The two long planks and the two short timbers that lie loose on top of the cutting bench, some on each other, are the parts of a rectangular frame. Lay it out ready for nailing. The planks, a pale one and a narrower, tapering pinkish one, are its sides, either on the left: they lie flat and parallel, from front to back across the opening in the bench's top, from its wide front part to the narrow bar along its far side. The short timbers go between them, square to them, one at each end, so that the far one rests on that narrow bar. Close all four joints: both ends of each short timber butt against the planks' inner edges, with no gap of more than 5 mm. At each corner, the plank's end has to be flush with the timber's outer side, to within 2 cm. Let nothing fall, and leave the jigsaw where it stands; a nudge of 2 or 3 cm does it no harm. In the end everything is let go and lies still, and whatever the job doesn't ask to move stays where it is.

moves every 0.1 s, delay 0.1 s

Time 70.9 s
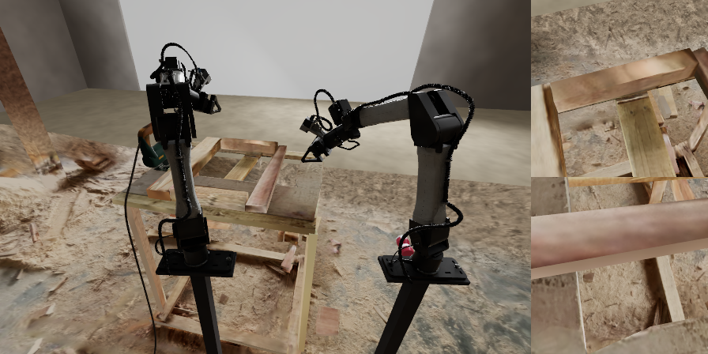C530 R535611479435569531540497591093 L449576511541552575588500452094

done
